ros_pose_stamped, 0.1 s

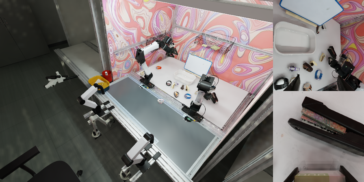R 292 -295 33, 61 -23 -76, -34 -94 2, 57. L 273 172 332, 58 -57 -58, 3 -70 71, 53. Camera -926 -566 1037, 49 56 -67, 75 -66 0
right_pose: {position: {x: 0.2921, y: -0.2946, z: 0.0326}, orientation: {x: 0.925, y: -0.157, z: 0.339, w: 0.069}}
right_gripper: {position: 0.0572}
left_pose: {position: {x: 0.2733, y: 0.1723, z: 0.3321}, orientation: {x: 0.879, y: 0.133, z: 0.277, w: 0.364}}
left_gripper: {position: 0.0531}

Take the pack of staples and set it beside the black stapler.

right_pose: {position: {x: 0.2935, y: -0.2937, z: 0.0276}, orientation: {x: 0.924, y: -0.157, z: 0.344, w: 0.065}}
right_gripper: {position: 0.0520}
left_pose: {position: {x: 0.2733, y: 0.1723, z: 0.3319}, orientation: {x: 0.879, y: 0.132, z: 0.277, w: 0.364}}
left_gripper: {position: 0.0540}
